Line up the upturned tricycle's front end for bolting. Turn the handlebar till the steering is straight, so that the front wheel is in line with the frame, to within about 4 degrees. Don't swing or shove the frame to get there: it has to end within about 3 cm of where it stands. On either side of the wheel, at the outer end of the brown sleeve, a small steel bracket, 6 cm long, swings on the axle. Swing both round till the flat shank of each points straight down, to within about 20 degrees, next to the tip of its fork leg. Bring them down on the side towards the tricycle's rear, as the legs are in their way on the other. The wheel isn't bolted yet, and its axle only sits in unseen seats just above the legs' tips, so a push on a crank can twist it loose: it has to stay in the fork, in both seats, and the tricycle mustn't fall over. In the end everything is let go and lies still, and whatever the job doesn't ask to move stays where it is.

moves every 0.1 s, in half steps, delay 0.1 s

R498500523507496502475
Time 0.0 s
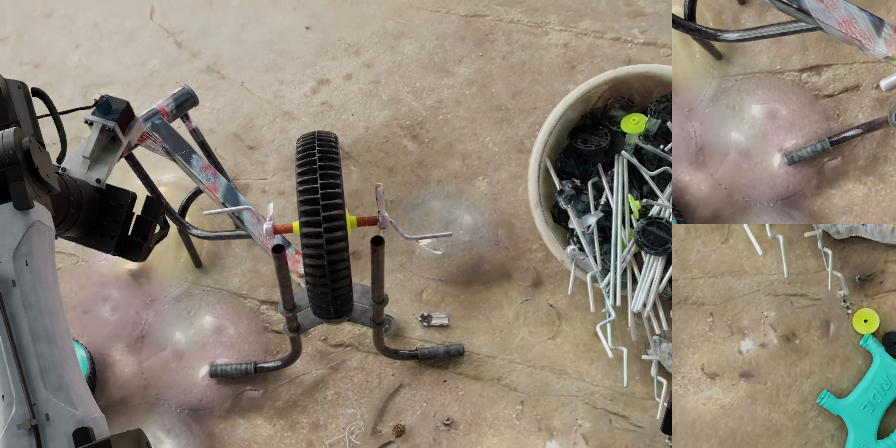C560 R585660293515590541594499466094 L436662348519589542593497464095

R498500548512494507475
R497500575520490511487
R494498597524486514500
R492492589526488512500
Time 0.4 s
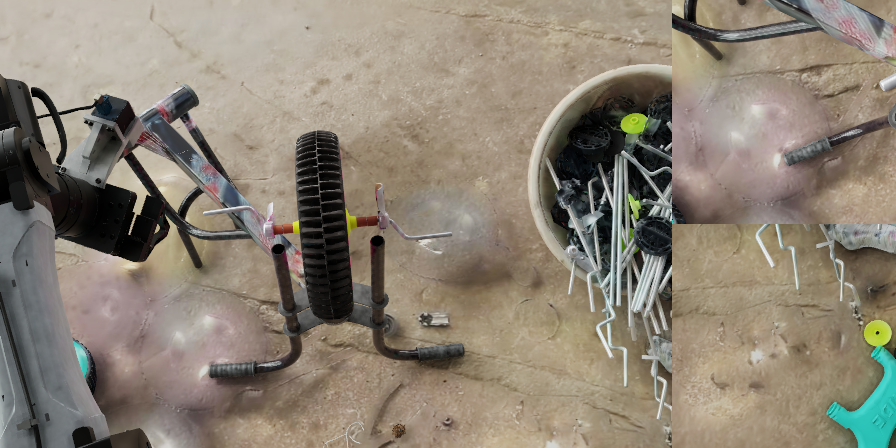C560 R585661298511589544595503468070 L436662348519589542593497464095

R487486592530486511500
R484480597534486512500
R480482606535484514500
R477486611534482518500
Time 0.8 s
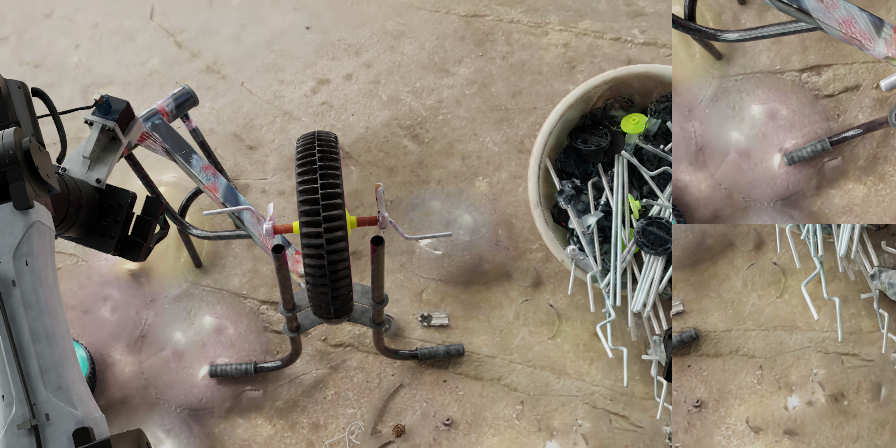C560 R584662311503584553596512475070 L436662348519589542593497464095

R476486612534480518500
R474482604534480518500
R469476603536478518500
R465474604538476519500
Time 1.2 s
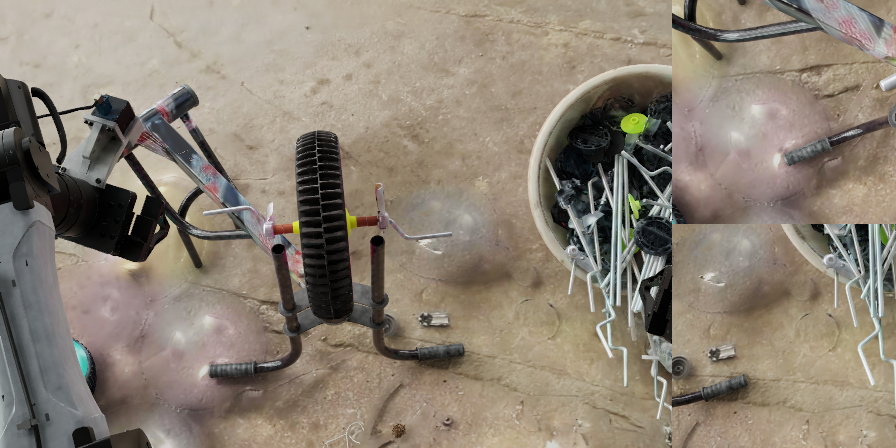C560 R581663325491578562596523486070 L436662348519589542593497464095

R465474596536476518500
R461474595536474519500
R454476595536472519500
R458476583532476519500
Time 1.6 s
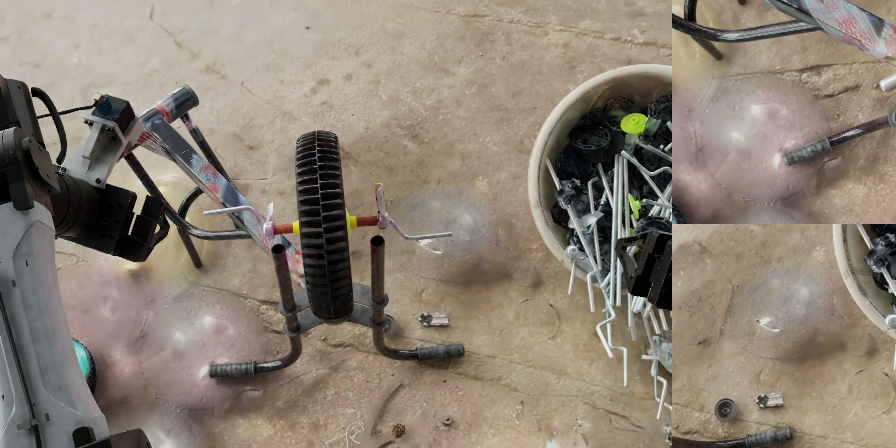C560 R576663340476566571594533501070 L436662348519589542593497464095

R451478583532472519500
R448478584534470520500
R456476567529474517500
R449478567532470519500
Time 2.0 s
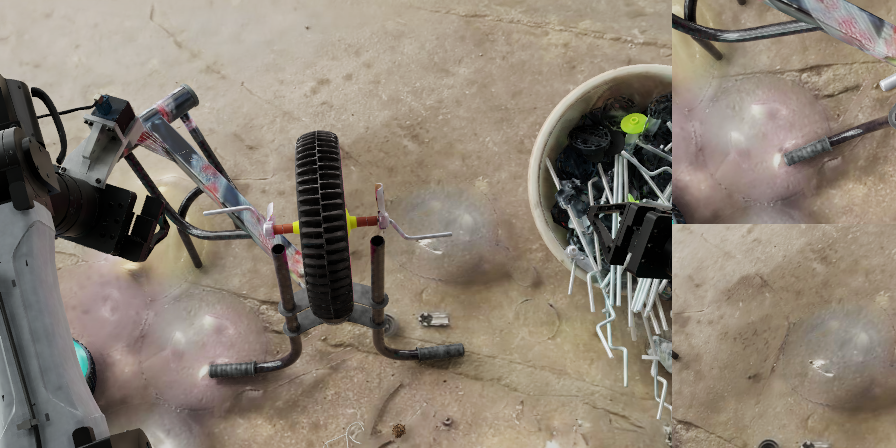C560 R570663351462555574590540517070 L436662348519589542593497464095

R443478567532466520500
R431482570535458522500
R423490568535454524500
R422488558535454524500
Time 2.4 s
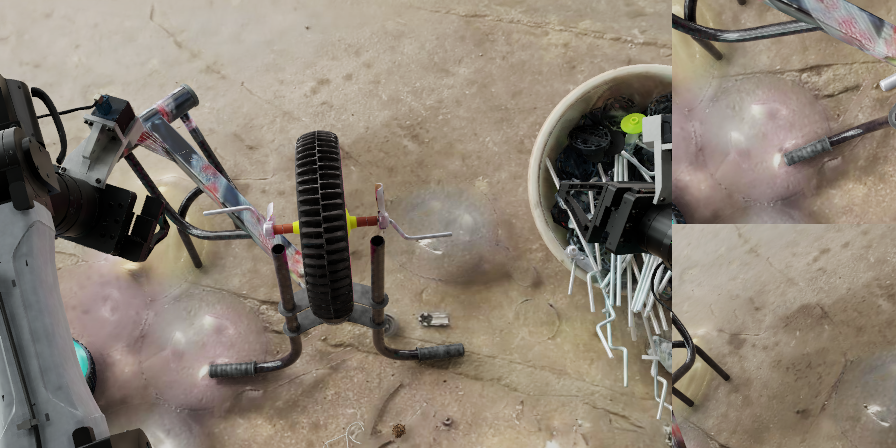C560 R563665359448544573583545532070 L436662348519589542593497464095

R420480548537452521500
R418482536537450521500
R419490530534448520500
R420496519532448519500
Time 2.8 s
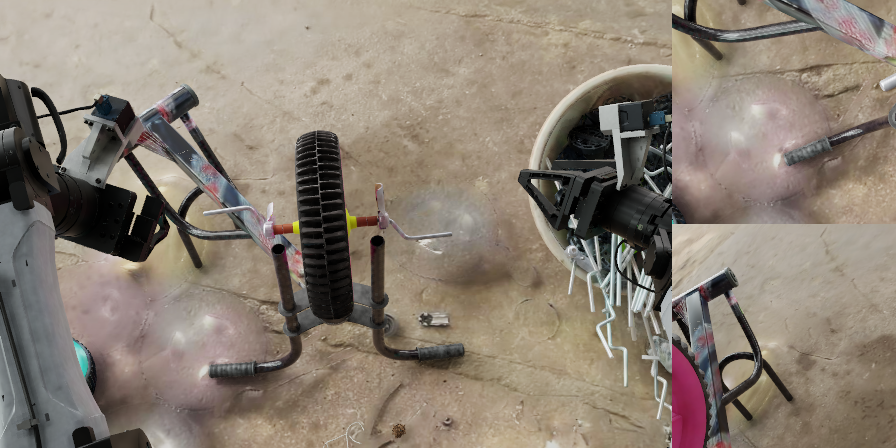C560 R551668367427526563566549557070 L436662348519589542593497464095

R420498511531448517500
R443488505526460512500
R448486499525464510500
R453486496523466508500
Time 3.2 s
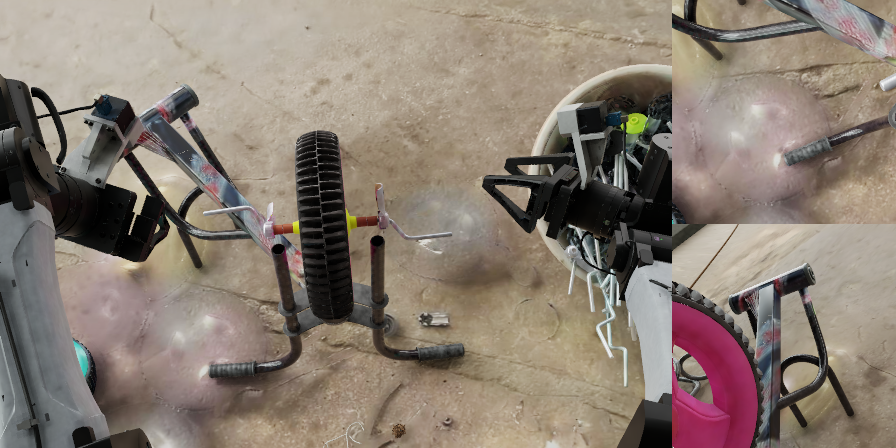C560 R542671369415517550551548571070 L436662348519589542593497464095

R453492496521466509500
R462498498516472506500
R466500496512478505500
R472496497511480503500
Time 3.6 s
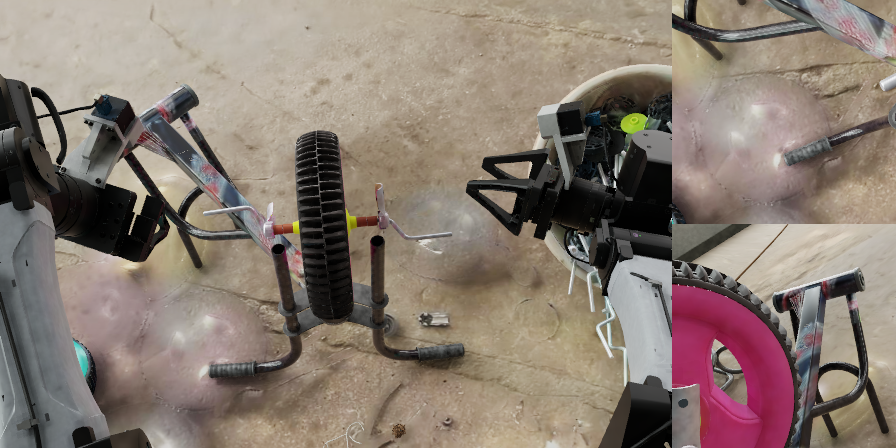C560 R536672368409510539540544580070 L436662348519589542593497464095

R473494499511482503500
R473500501509484504500
R475504500507484502500
R475506500507486502500
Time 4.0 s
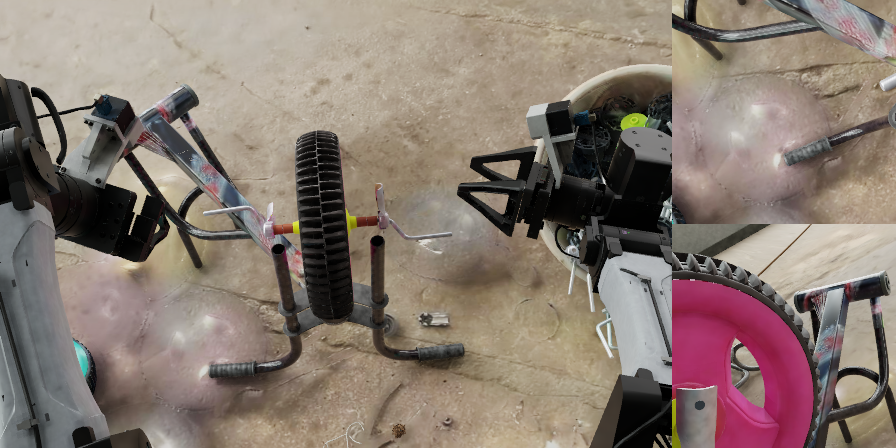C560 R533672368406508534534542584070 L436662348519589542593497464095

R477506500505486503500
R481504499505488503500
R487504499502490501500
R492502500502494501500
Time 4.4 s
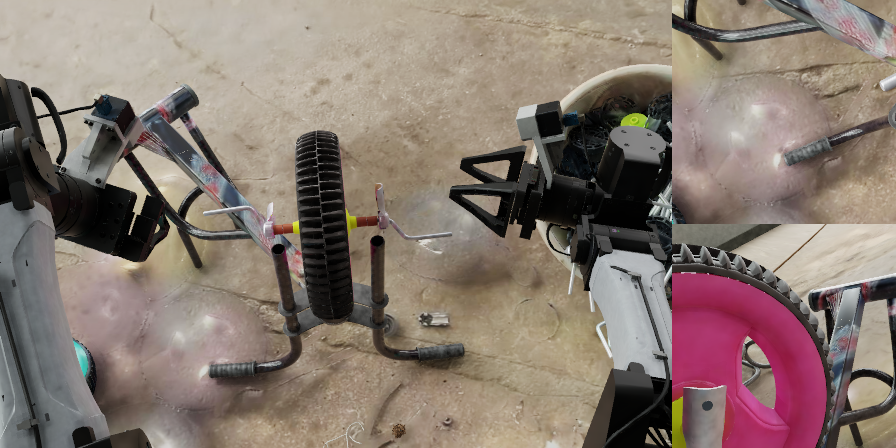C560 R530672368405506530529541586070 L436662348519589542593497464095

R494500502502494501500
R494500502
R494502500
R494502502
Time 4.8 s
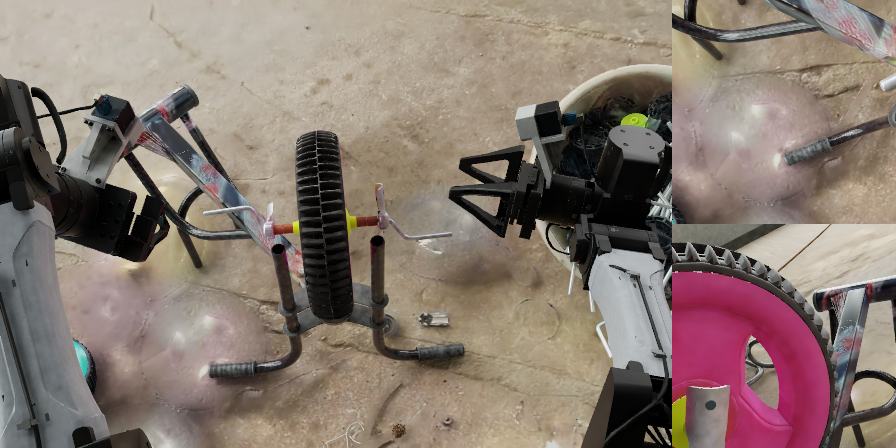C560 R530672368404506529529540587070 L436662348519589542593497464095

R494500502
R496496501
R498496501
hold
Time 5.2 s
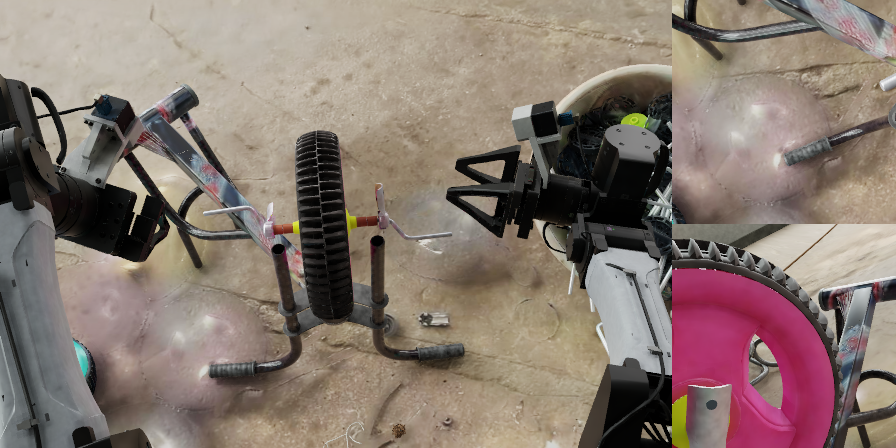C560 R529673368404505527527540588070 L436662348519589542593497464095

hold
hold
R479502499500496500500
R458506499500492500500
R433510497500486500500
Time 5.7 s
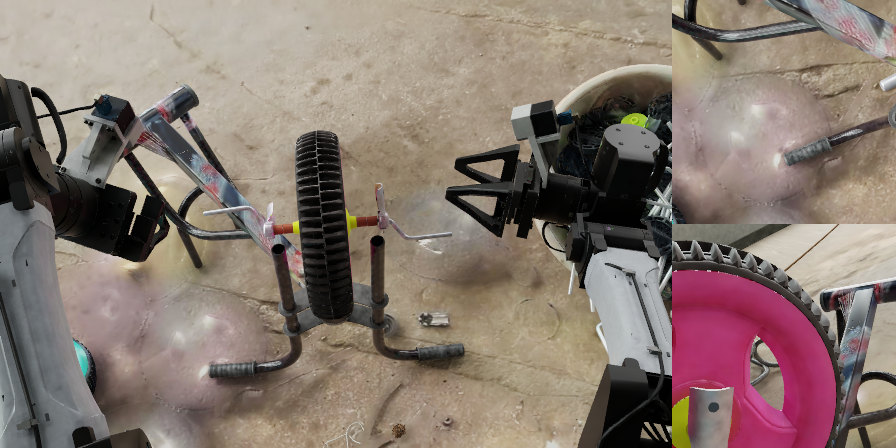C560 R528672368404505526526540588070 L436662348519589542593497464095

R418514497498482501500
R417514499498482501500
R425512499498484501500
R442510499498488499500
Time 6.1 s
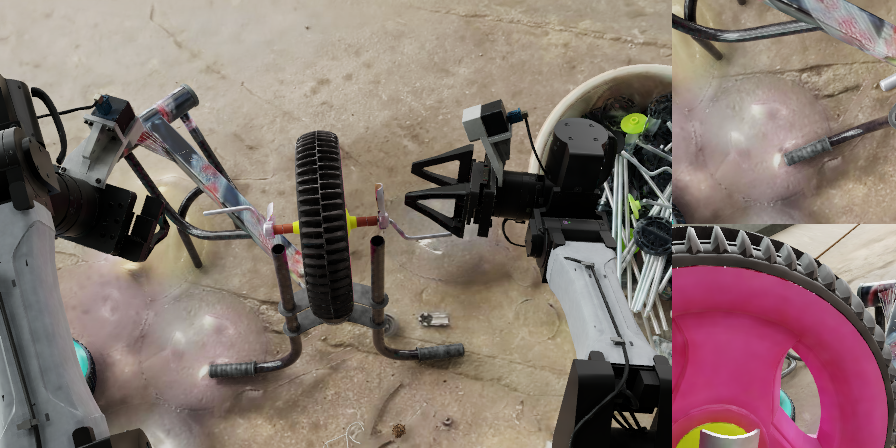C560 R513674367401505515516540590070 L436662348519589542593497464095

R456508499499490498500
R470506504498494499500
R477510506496494499500
R485518521492496500500
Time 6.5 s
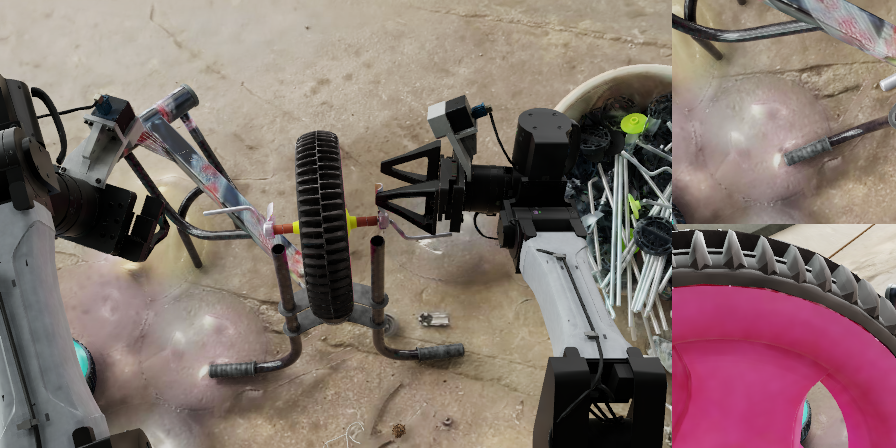C560 R506673368401505510511538592070 L436662348519589542593497464095

R492518533490498501500
R498526538488500501500
R499530535486500502500
R498536532484502500500
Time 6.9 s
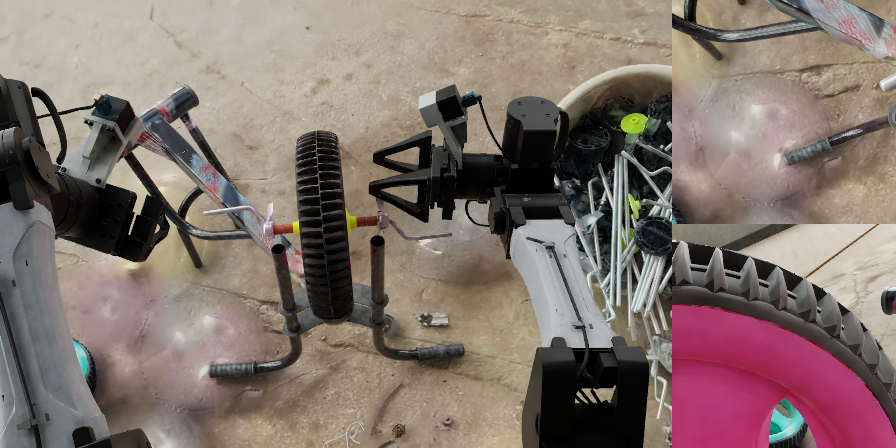C560 R505676374400505508510539591070 L436662348519589542593497464095

R499540527482502501500
R499542521480502501500
R498544515477502500500
R499546511478502502500
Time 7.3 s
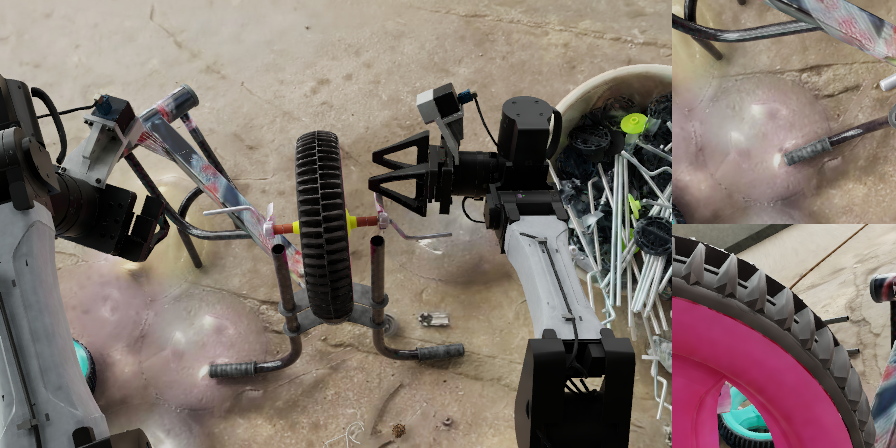C560 R505681377400505508509546588070 L436662348519589542593497464095

R500546506478502502500
R500548500480502501500
R499554496478502502500
R500560492477502500500
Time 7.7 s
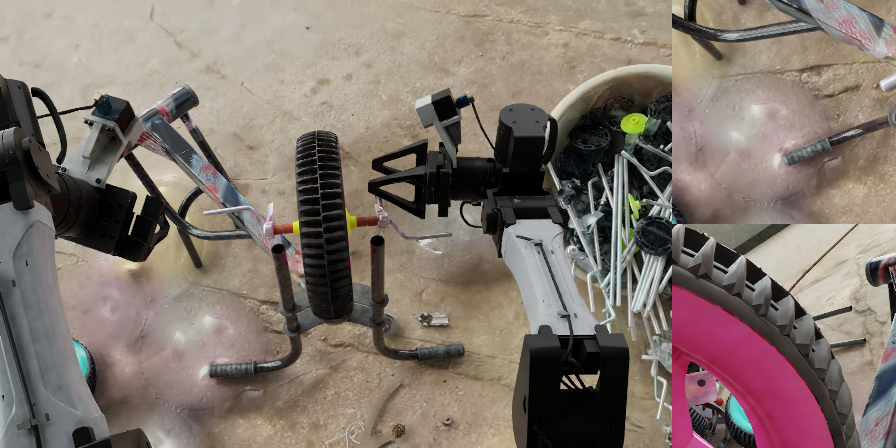C560 R505686378400505508509553584070 L436662348519589542593497464095

R501560487477502500500
R500552485478502502500
R500548484478502502500
R502534483480502501500
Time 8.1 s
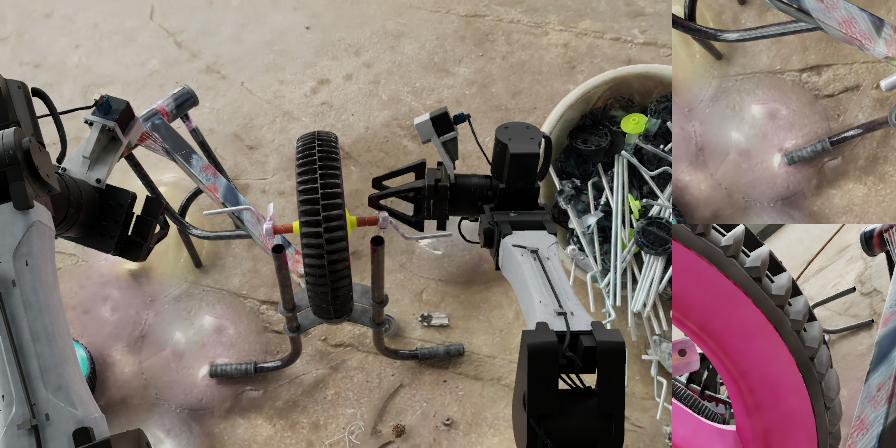C560 R505695375400505507509564577070 L436662348519589542593497464095

R502516485484502500500
R501512481486502502500
R503510479484502502500
R502502477486502502500
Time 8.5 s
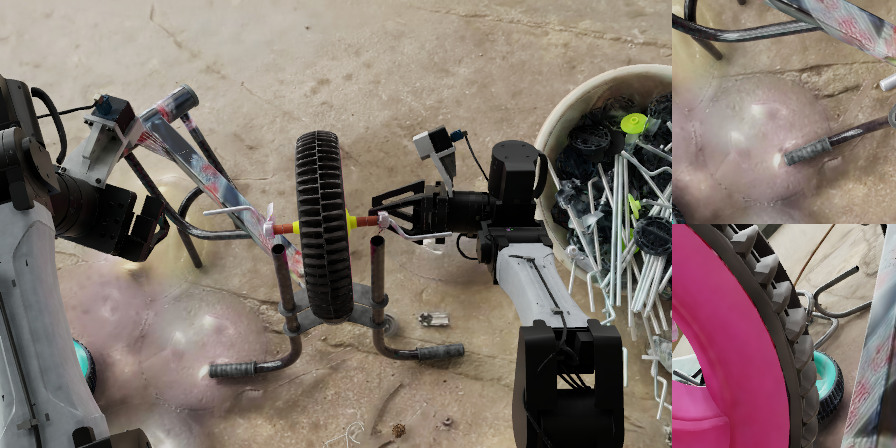C560 R505700374400505507509570571070 L436662348519589542593497464095

R503486481492502500500
R504474482498502501500
R504468484500502500500
R504464484
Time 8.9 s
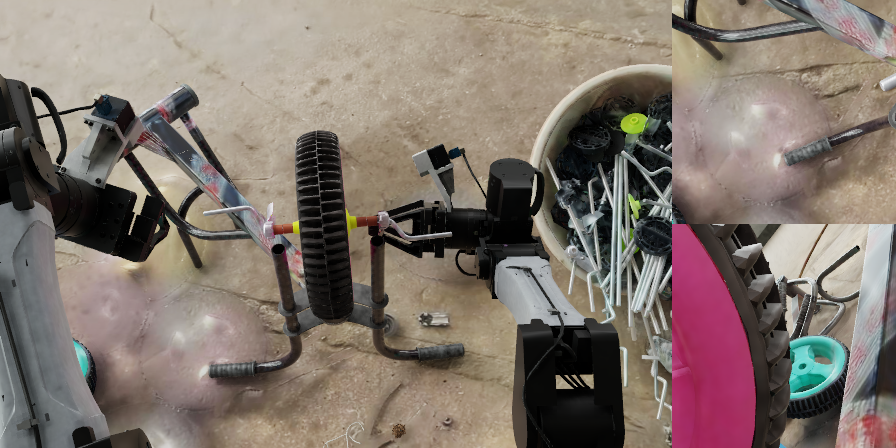C560 R505706371400505507508577563070 L436662348519589542593497464095

R504464484502502499500
R523464492504506501500
R541464500506510500500
R566466508508516500500
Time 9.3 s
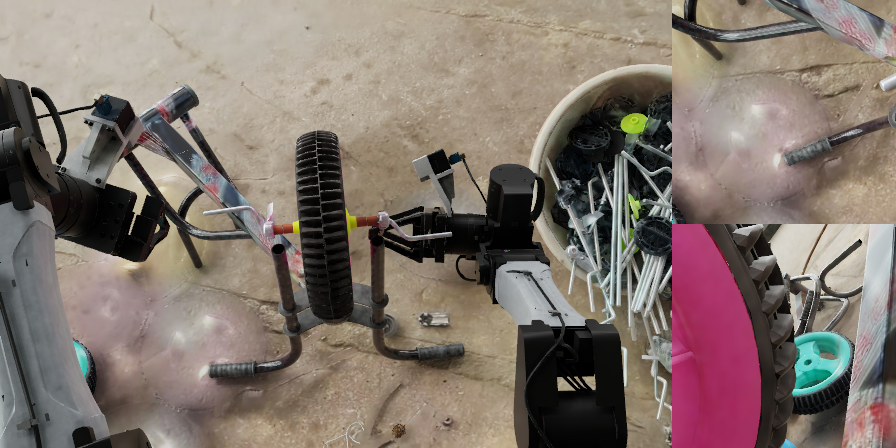C560 R505706369400505507508579561070 L436662348519589542593497464095

R590466512508520500500
R579464510508518498500
R579462502508518498500
R573464493510518497500
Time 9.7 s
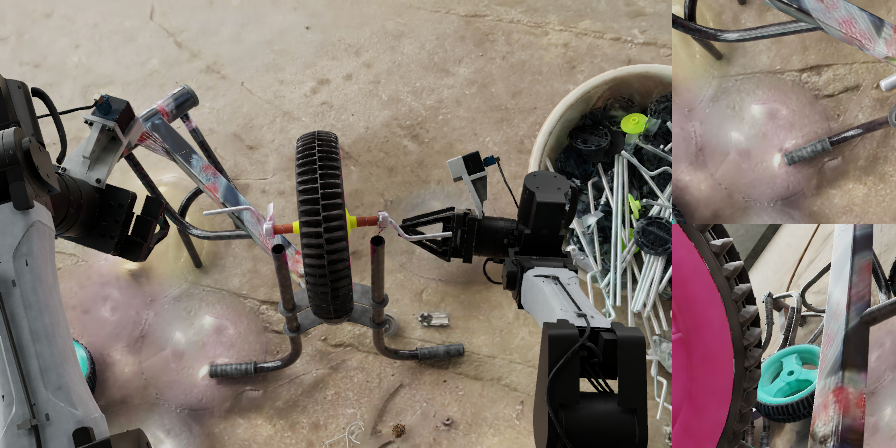C560 R519707372402505517514579560070 L436662348519589542593497464095

R569466488508516498500
R558468491510514497500
R553468490512514497500
R545466484512512497500
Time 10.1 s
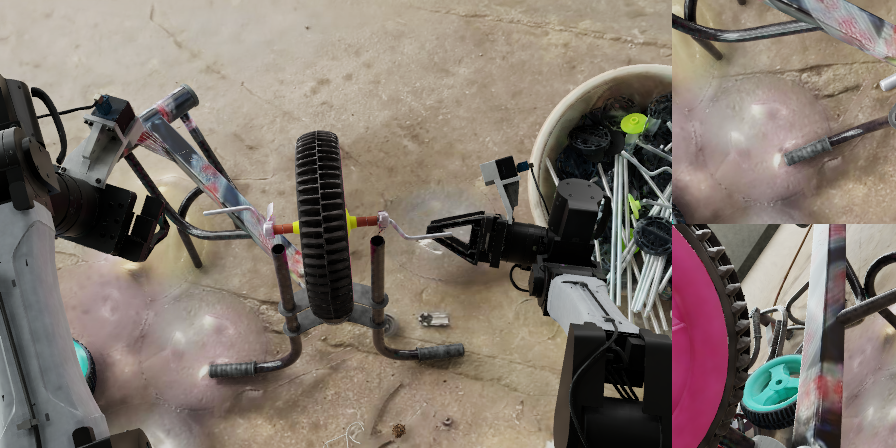C560 R527707370403505523518580558070 L436662348519589542593497464095

R539464482512510497500
R531462486512510497500
R528462489512508497500
R526464489512508497500
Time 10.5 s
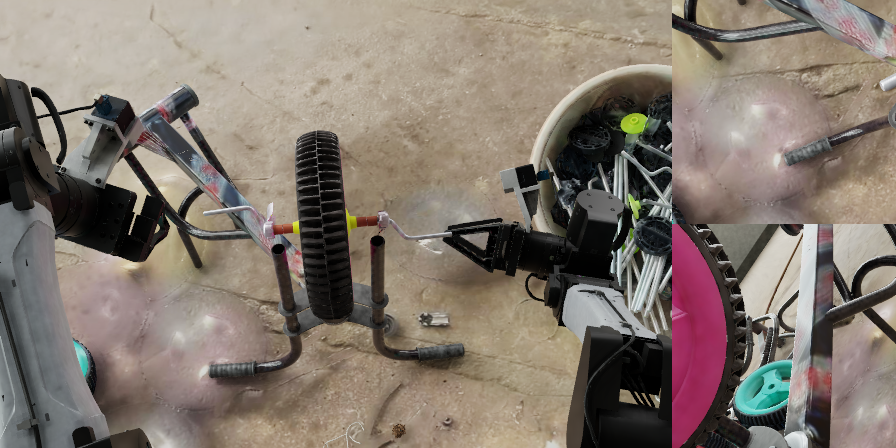C560 R531707368404505527520579558070 L436662348519589542593497464095

R526466489510508497500
R526466487508508498500
R526466489508508498500
R520464491508506498500
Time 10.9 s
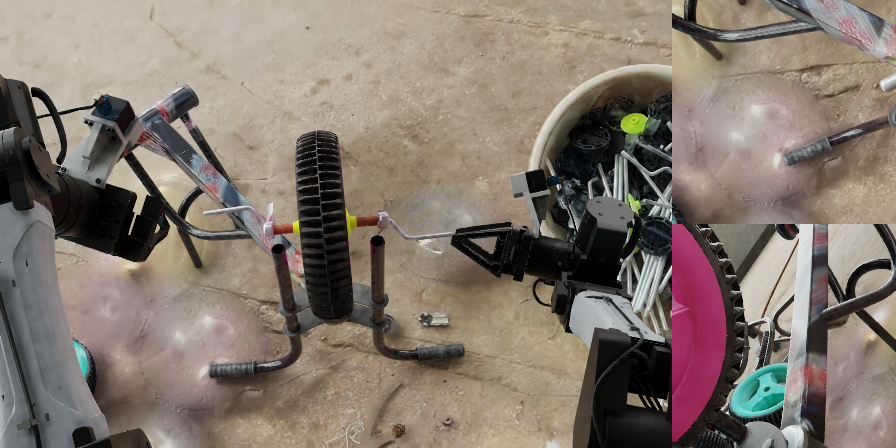C560 R534708367404504529521579558070 L436662348519589542593497464095

R515464494510506497500
R509464494507504496500
R507466494507504496500
R507466494507504496500
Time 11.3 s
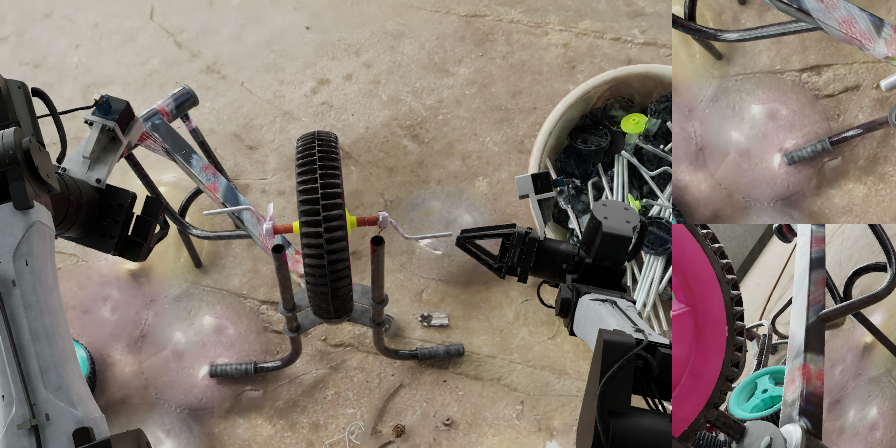C560 R535707367405504530522578558070 L436662348519589542593497464095

R507466496508504498500
R508474498506504498500
R508486500
R504498501
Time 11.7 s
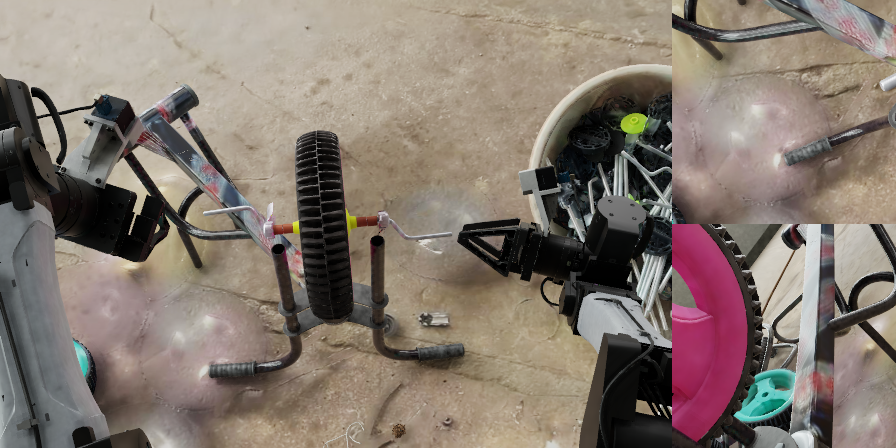C560 R536703366405504531523576561070 L436662348519589542593497464095

R502504499
hold
hold
hold
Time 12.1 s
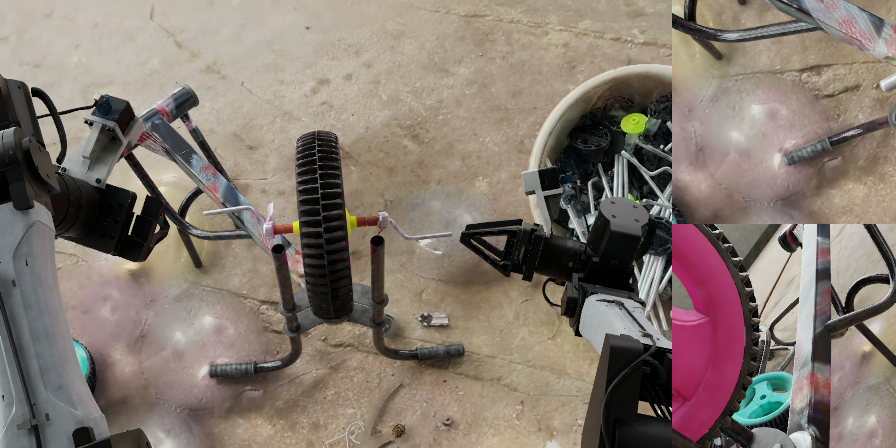C560 R536703366405504531523576560070 L436662348519589542593497464095

hold
hold
R482498509500494500500
R463494518500490500500
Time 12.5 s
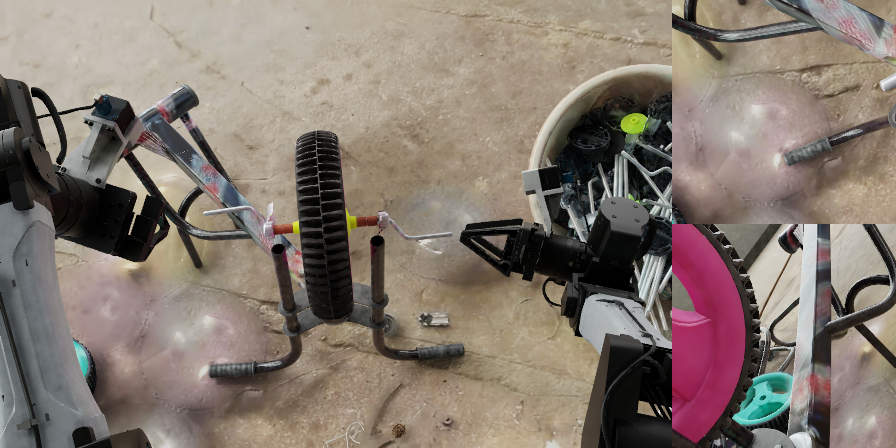C560 R536703366405504531523576560070 L436662348519589542593497464095

R440490530501486502500
R418494536501480502500
R430516526495484503500
R431532522491484504500
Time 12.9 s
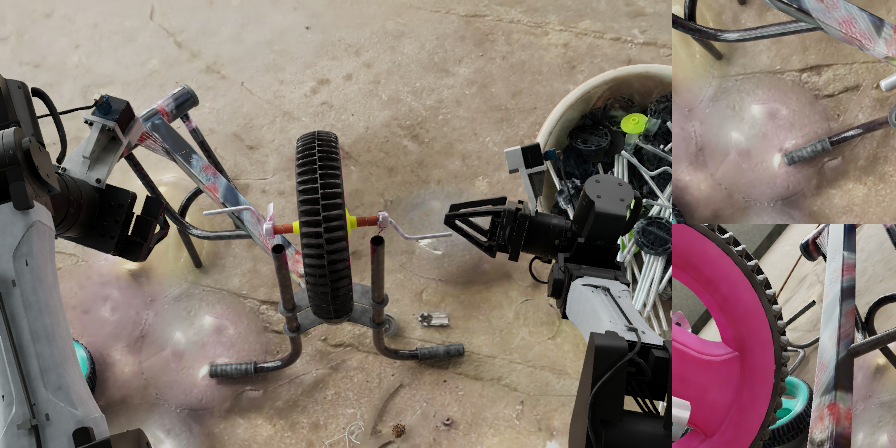C560 R528696370403503526520573566070 L436662348519589542593497464095

R433536522489484505500
R446530522490486503500
R442524517492486502500
R433520511492484502500
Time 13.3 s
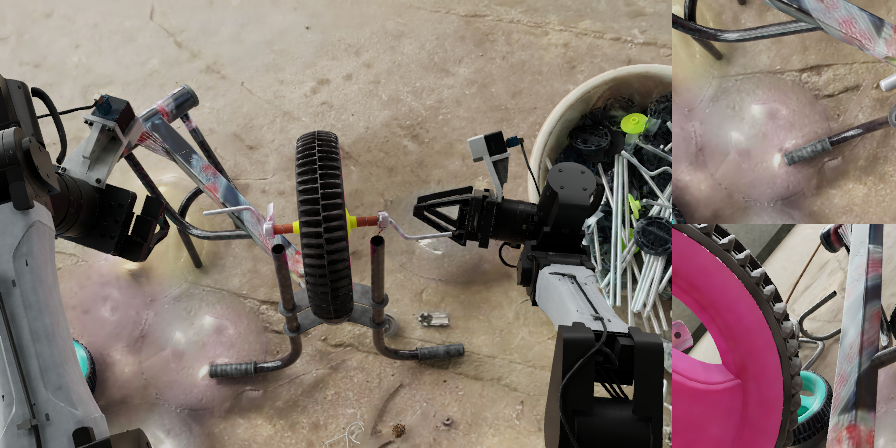C560 R519696373402502519514574566070 L436662348519589542593497464095

R436526508490484503500
R442536507488486503500
R453540502488488503500
R461536502490490503500
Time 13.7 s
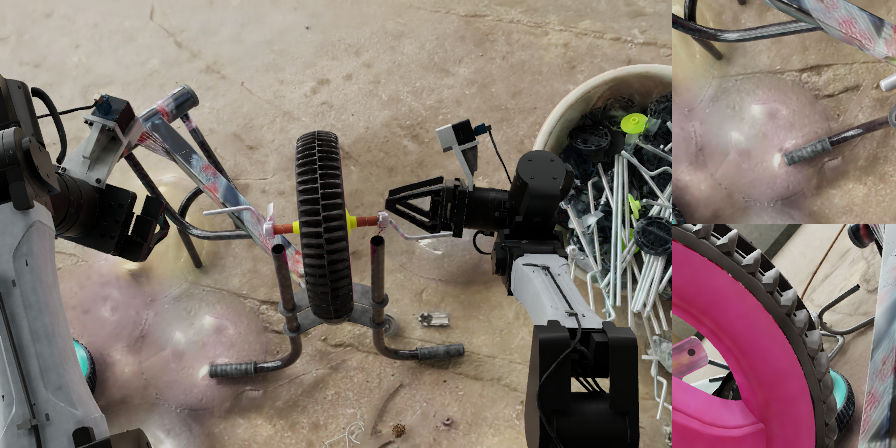C560 R509694374401501511509574566070 L436662348519589542593497464095

R472534495494492502500
R478532485496494501500
R486536479496494499500
R489538474494496500500
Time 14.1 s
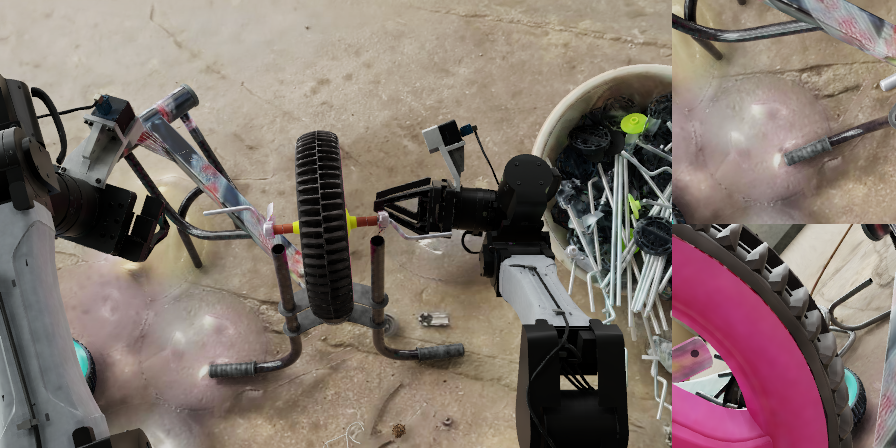C560 R506696373400501509506575566070 L436662348519589542593497464095

R491524473
R493508473
R493490481506496500500
R493482489508496500500
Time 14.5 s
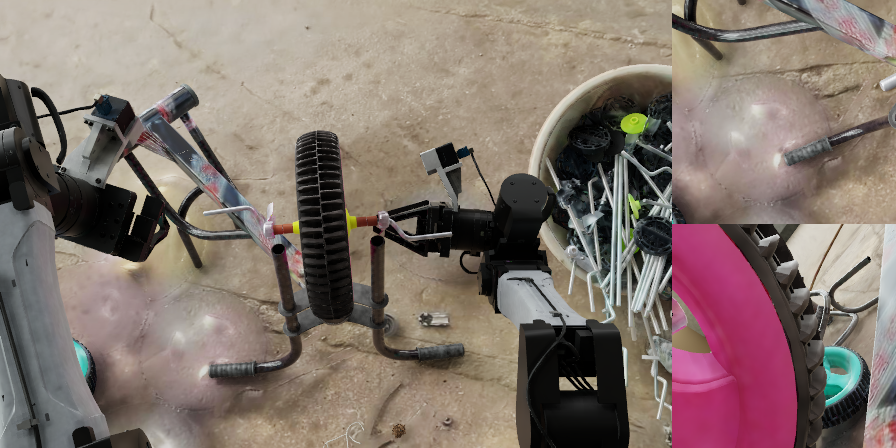C560 R506701369400501509506578562070 L436662348519589542593497464095

R510488499508502500500
R528500503504504499500
R554504509504510499500
R575510511504514499500
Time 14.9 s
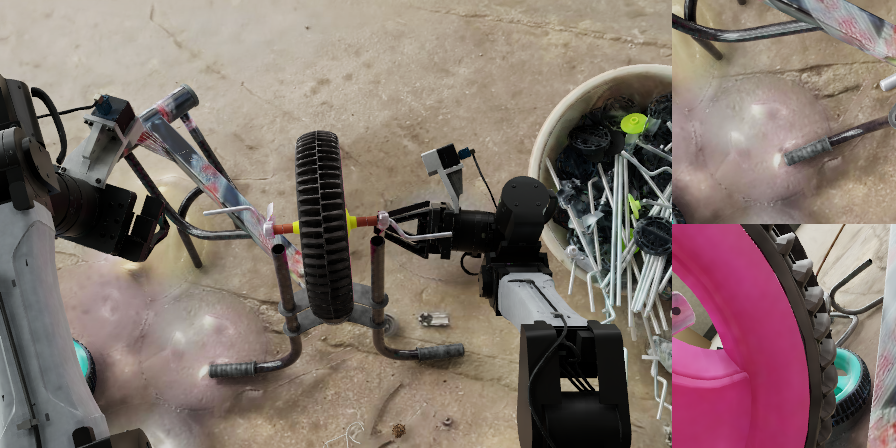C560 R508701369401501510507577563070 L436662348519589542593497464095

R567510511502512499500
R569508505504514499500
R564506498504512499500
R563508494504512499500
